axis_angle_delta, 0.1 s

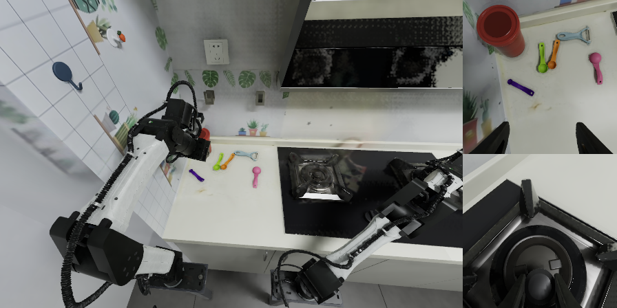R 394 -779 61, 44 -63 -64, -82 -57 0, 30. L 339 155 242, 52 -12 -85, -22 -98 0, 67. Camera -84 -16 718, 65 9 -75, 8 -100 -4

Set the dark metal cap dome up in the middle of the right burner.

right position: 0.4 -0.4 -1.1; rotation: 0.93 -0.29 -0.22 0.4; gripper: 0.0
left position: 0.0 0.0 0.0; rotation: -0.68 0.46 -0.57 0.1; gripper: 6.7
